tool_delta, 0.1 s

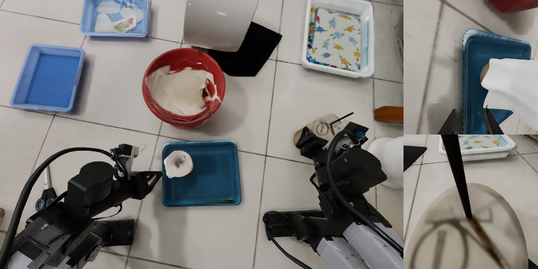R 384 479 93, 32 52 79, 93 -1 -37, 75. L -138 500 -33, 58 76 31, 79 -62 4, 32. Camera 557, 2 98 19, 100 -2 0

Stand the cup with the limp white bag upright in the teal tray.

R500500500500500500495 L500500500500500500499
